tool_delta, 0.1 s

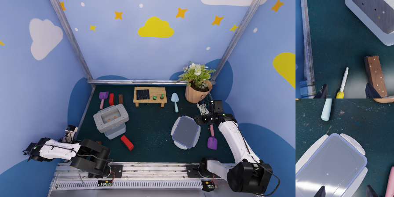R 364 717 410, -8 87 49, 98 -1 18, 48. L -406 738 254, 10 80 59, 98 0 -17, 46. Camera 880, 2 78 63, 100 -2 0

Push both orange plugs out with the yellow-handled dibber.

R500500500500500500499 L466493502509509494500
